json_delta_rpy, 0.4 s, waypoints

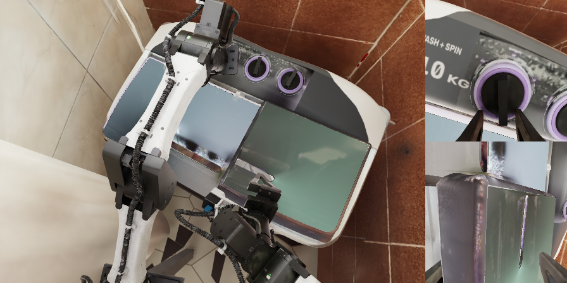R 263 -16 481, 73 6 -68, 67 -21 71, 93. L 595 98 512, 51 -11 -85, 0 -99 13, 35. Camera 186 25 1102, 29 11 -95, 15 -99 -7

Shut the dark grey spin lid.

{"right": {"position": {"x": -0.2, "y": -3.1, "z": -13.3}, "rotation": {"roll": 0.4, "pitch": 0.4, "yaw": -1.0}}, "left": {"position": {"x": 1.0, "y": -0.4, "z": 31.7}, "rotation": {"roll": -1.0, "pitch": -3.1, "yaw": 0.3}, "grip": 0.38}}
